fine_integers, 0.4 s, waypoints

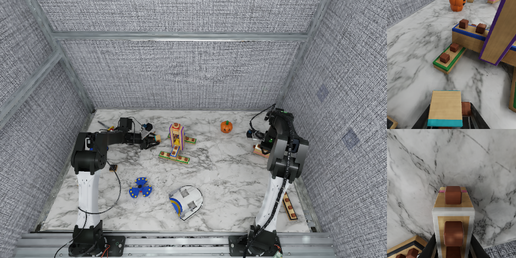R 421 -435 42, 1 0 -100, 89 -46 1, 31. L 502 135 16, 24 -87 -44, -96 -27 0, 42. Camera -128 -60 869, 64 -1 -77, 0 -100 1
42064,-43521,4167,26810,16266,82,3103,50211,13534,1589,17722,-13521,11109,4204

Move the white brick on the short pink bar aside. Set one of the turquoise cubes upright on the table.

39214,-39654,6328,28250,13810,2,0,48694,13013,5837,18783,-12006,9617,0
